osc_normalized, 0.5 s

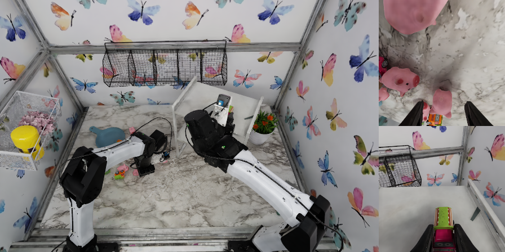R 351 -193 377, 85 -49 -18, -49 -87 2, 25. L 330 148 40, 12 26 -96, -90 -39 -21, 51. Camera -122 -61 893, 63 -1 -77, -1 -100 0

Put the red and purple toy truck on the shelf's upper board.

[0.020, -0.010, -0.074, -0.001, 0.002, -0.003, 0.50, 0.007, 0.012, -0.036, 0.002, -0.006, 0.000, -0.16]
